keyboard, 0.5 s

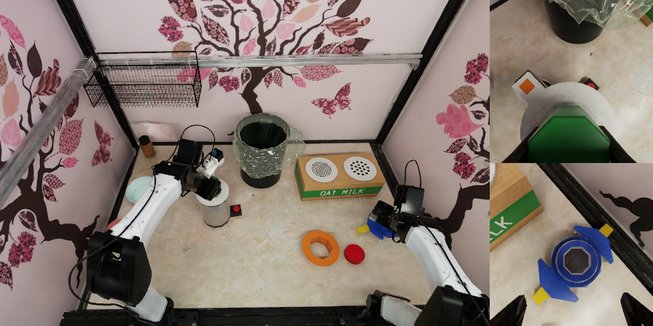R 479 776 408, 36 80 47, 80 -1 -60, 91. L -118 711 502, 31 85 43, 81 0 -58, 56. Camera 905, -1 76 65, 100 1 0

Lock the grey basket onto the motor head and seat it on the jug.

L> x41
